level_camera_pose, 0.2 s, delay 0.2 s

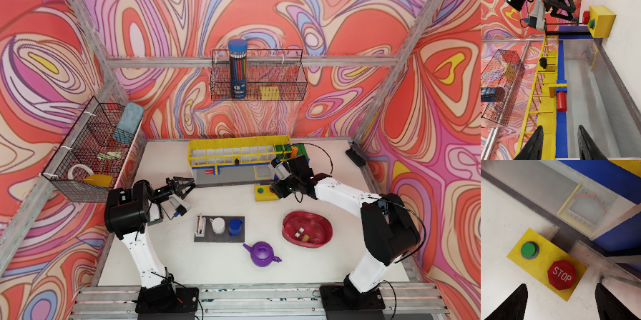R 154 785 517, -39 78 49, 77 -1 63, 64. L -195 753 503, 90 0 44, 0 100 1, 36. Camera 891, 0 77 64, 100 0 0
R538696379461578549577499563064 L451688376590500544500600501036

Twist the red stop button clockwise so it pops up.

R538697380460578548577500564064 L451688376590500544500600500037
